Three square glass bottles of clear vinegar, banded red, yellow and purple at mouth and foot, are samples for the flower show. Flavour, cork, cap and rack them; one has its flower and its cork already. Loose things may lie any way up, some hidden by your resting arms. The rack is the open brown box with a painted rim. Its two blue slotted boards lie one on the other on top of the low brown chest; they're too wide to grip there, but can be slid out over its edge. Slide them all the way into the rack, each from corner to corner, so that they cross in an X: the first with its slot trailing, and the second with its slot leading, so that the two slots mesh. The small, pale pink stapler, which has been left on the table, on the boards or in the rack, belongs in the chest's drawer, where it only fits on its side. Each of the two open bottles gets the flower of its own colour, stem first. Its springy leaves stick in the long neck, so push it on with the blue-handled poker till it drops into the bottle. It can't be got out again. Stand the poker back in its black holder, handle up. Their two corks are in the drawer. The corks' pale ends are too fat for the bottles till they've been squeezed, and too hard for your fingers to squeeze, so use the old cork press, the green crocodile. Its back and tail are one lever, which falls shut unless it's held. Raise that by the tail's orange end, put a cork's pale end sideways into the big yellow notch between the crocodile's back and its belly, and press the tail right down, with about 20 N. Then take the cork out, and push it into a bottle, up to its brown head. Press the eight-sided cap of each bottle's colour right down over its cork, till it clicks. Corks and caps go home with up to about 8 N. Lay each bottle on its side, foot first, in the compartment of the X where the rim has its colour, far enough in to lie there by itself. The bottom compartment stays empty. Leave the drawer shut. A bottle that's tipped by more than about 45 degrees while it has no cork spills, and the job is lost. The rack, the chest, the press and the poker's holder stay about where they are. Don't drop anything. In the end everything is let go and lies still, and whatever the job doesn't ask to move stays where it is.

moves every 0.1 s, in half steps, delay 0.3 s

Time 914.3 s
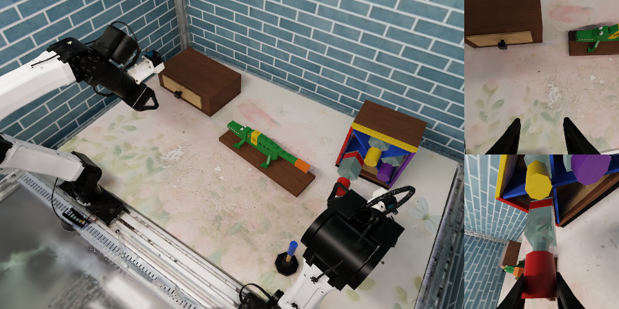C552 R569684358510522597546585476033 L442655412538585538571499430050

hold
hold
hold
hold
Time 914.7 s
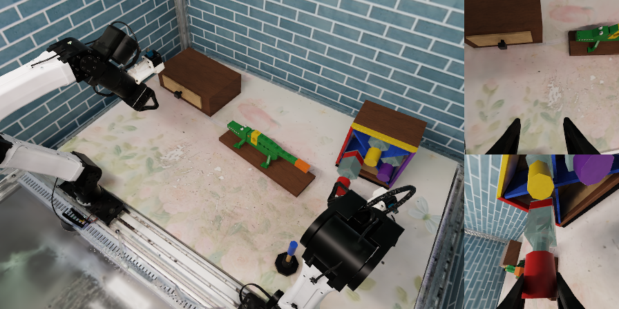C552 R569683358509521597547585477033 L442655412538585538571499430050

hold
R499502508499506498490
R497502517498512497490
R500500514498512497490
R501500509499510498490
R508498501500510500490
R507498500501508502490
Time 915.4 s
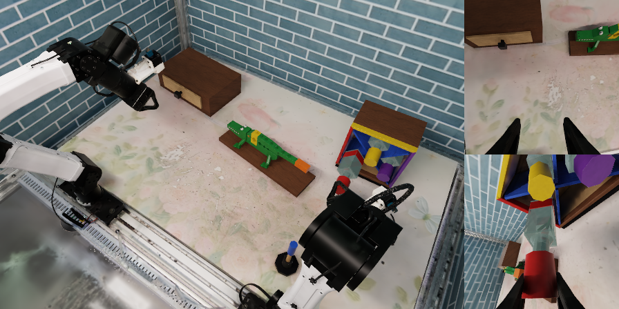C552 R568683359511522597547585475033 L442655412538585538571499430050

R506498501
hold
hold
hold
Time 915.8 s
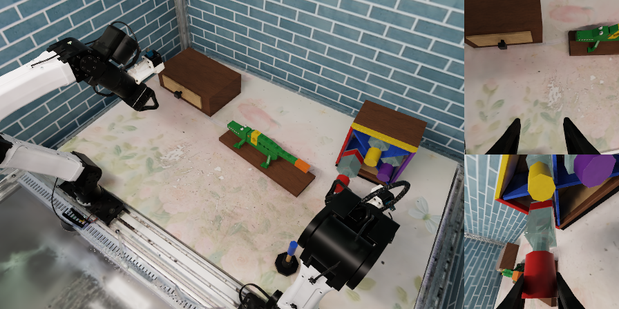C552 R569683360514523596548584474033 L442655412538585538571499430050

hold
hold
hold
hold
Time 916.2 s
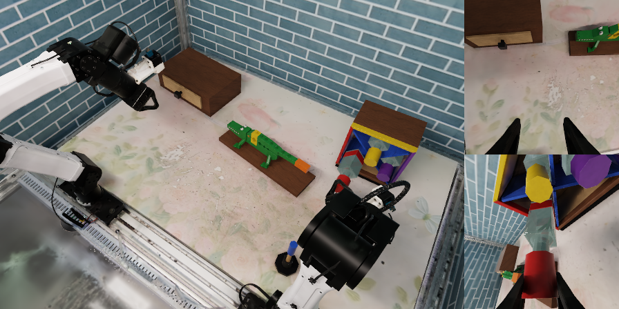C552 R569683360515523596546584473033 L442655412538585538571499430050

hold
hold
R497504500
R499504498
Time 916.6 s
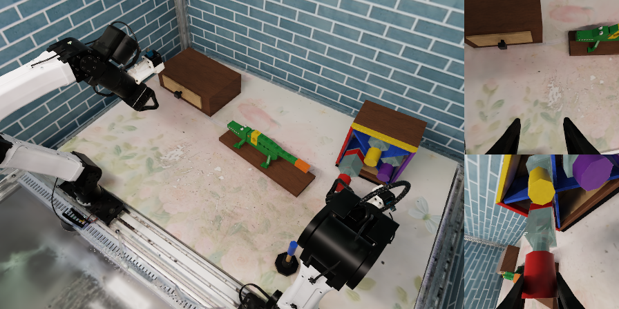C552 R569682360515522596547584474033 L442655412538585538571499430050

R497504500
R499504498
R499504498
R502504503
R507504510
R512504516
R515504521
R519502526
R520504525498502501490
R526508536
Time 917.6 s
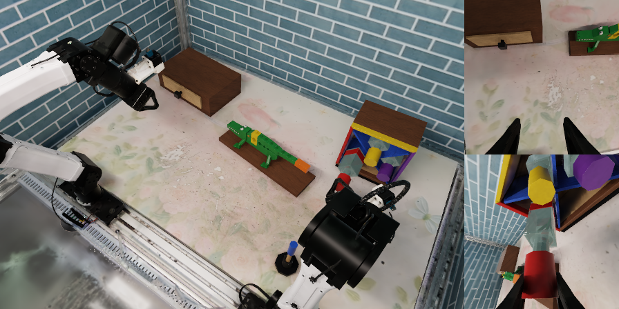C552 R570683361515521597547584474033 L442655412538585538571499430050

R531510544495502503490
R539512551493502505490
R540514553493502505490
R539516551493504505490
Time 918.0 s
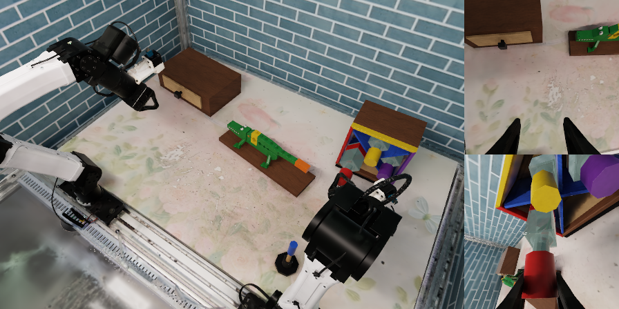C552 R572682366514520597548584475033 L442655412538585538571499430050

R535518549495502506490
R529518541495502506490
R524518534496502505490
R519522530495504503490
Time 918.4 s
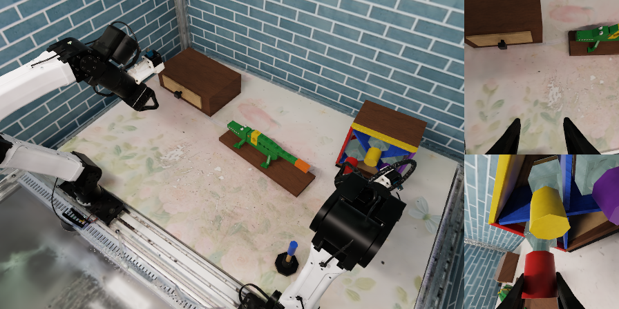C552 R577681374514520597549584476033 L442655412538585538571499430050

R515526528495502503490
R515524528495502503490
R515522528
R512516521
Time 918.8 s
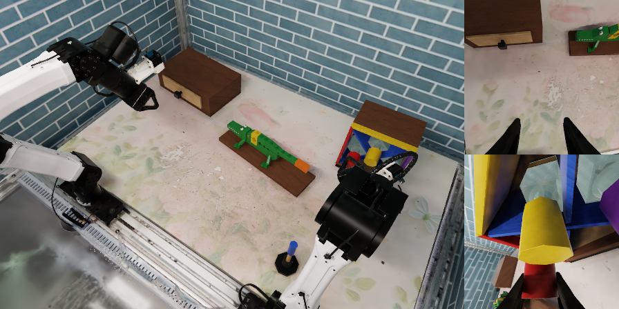C552 R580683379514520597549584476033 L442655412538585538571499430050

R506512513
R506510505
R505508507
R505508507
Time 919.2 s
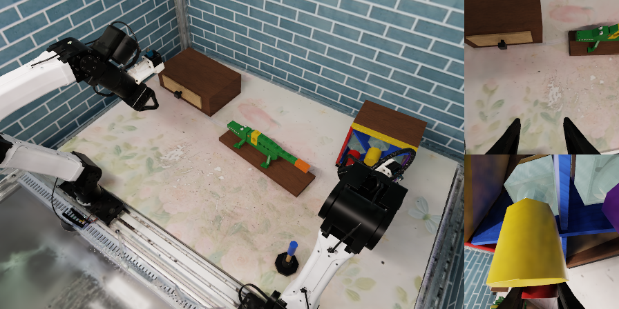C552 R582685382515521597548584475033 L442655412538585538571499430050

R505508507
R503508505
R502508503
R501506502
R500504500
hold
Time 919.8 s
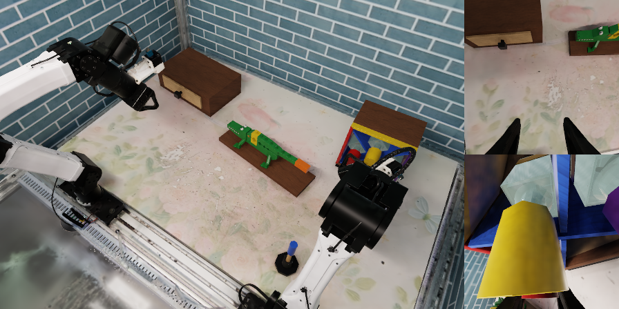C552 R582685383515521597548584474033 L442655412538585538571499430050

hold
hold
R500500500500500500518
R500500500500500500518
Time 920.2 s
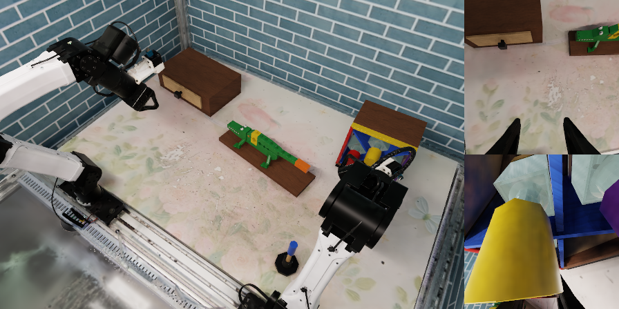C552 R582686383515522596547584473033 L442655412538585538571499430050

R500500500500500500515
R498504497
R498508497
R498508497
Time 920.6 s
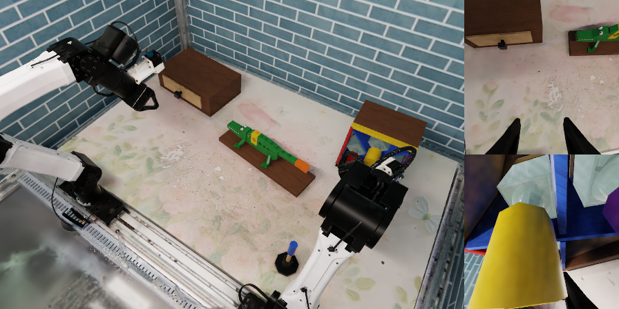C552 R582685383515521597548584474049 L442655412538585538571499430050

R491506480
R486502463498498501500
R472510434492498506500
R464506415489498508500
R466492414482498513500
R469492422474498519500
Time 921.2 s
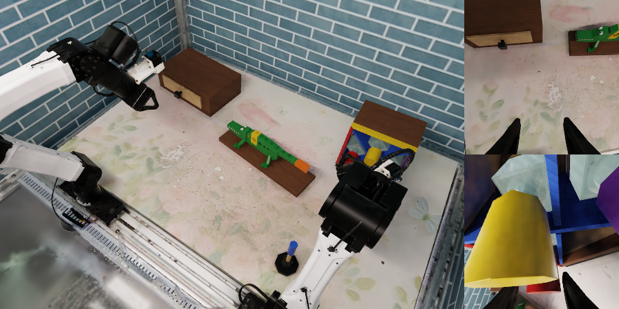C552 R580687381514523596546584473049 L442655412538585538571499430050

R469490436472496520500
R468496437471496521500
R466504438471496521500
R467504440472496520500
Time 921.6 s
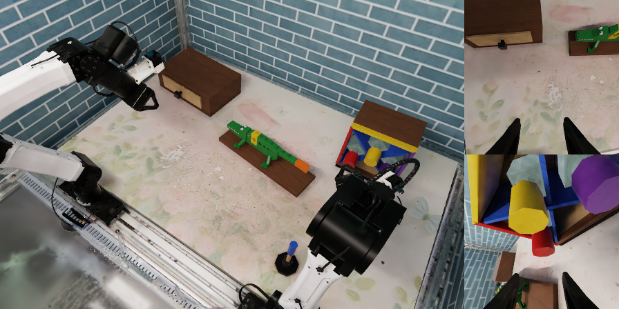C552 R577683370514529595542585468049 L442655412538585538571499430050

R475500447482498513500
R483494456490498507500
R487502468493498505500
R485514476492498506500
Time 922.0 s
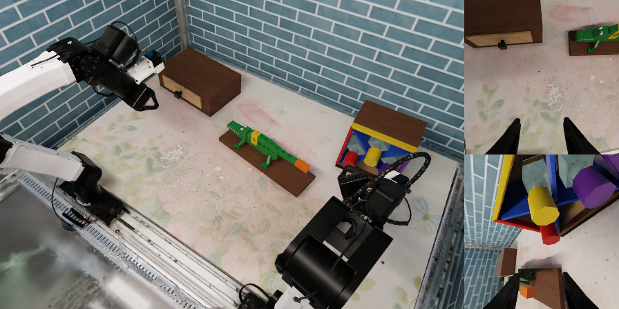C552 R575676363513536592539584462049 L442655412538585538571499430050

R484522482493496507500
R486522483493496507500
R487518485493496505500
R487518485493498505500
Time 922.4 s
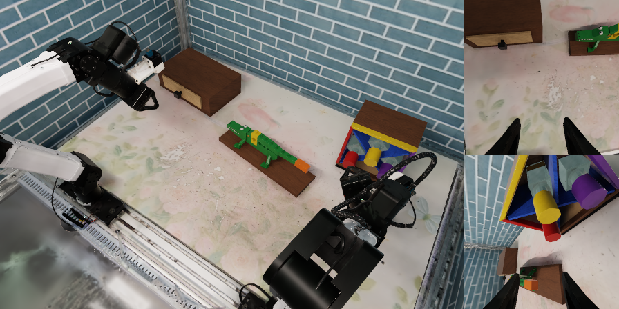C552 R574674360514537592538584461049 L442655412538585538571499430050

R489514488495498503500
R494506492
hold
hold
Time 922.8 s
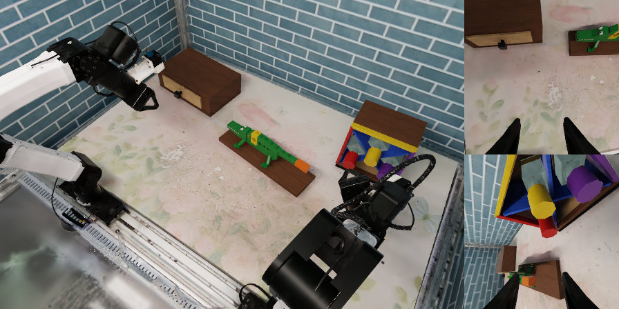C552 R573675359512539591537583459049 L442655412538585538571499430050

hold
hold
hold
hold
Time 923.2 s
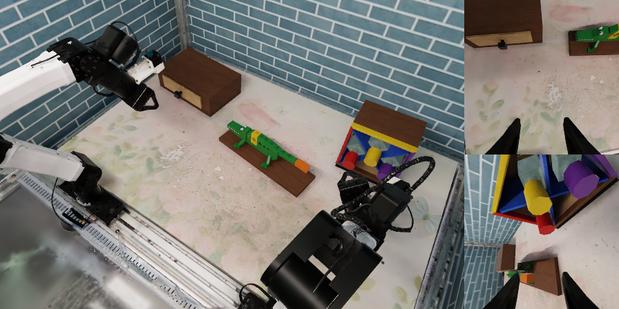C552 R573676358511540591537583459049 L442655412538585538571499430050

hold
hold
hold
hold
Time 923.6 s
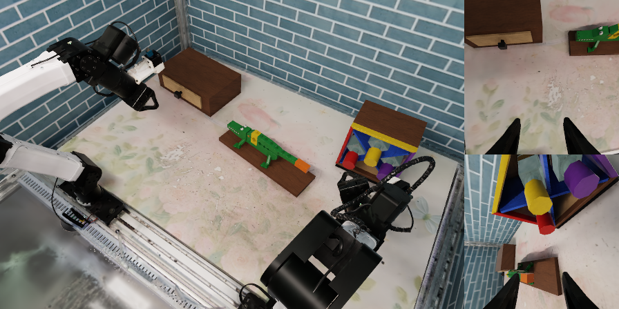C552 R573676358511540591537583459049 L442655412538585538571499430050

hold
hold
hold
hold
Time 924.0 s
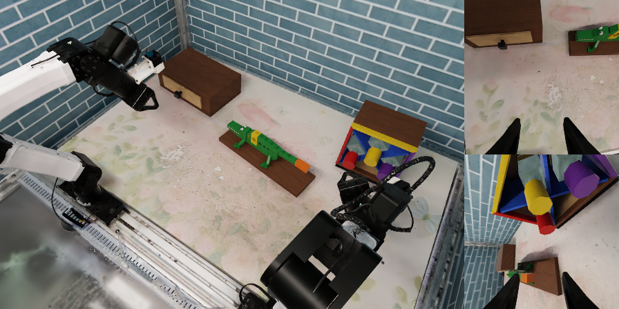C552 R573676358511540591537583459049 L442655412538585538571499430050

hold
hold
hold
hold
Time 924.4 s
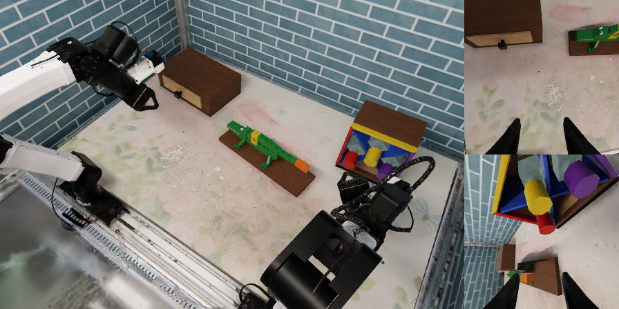C552 R573676358511540591537583459049 L442655412538585538571499430050

done
